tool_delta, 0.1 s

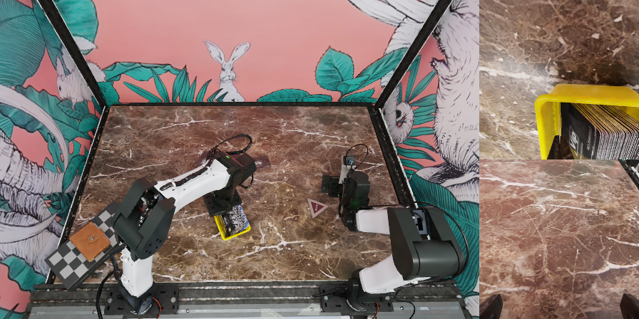R 361 843 477, 13 50 86, 99 -11 -8, 95. L -52 835 337, -13 99 -7, 91 14 38, 0. Camera 893, 1 84 54, 100 -1 0

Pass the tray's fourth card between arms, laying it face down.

R500500500500500500500 L500500497501500500499
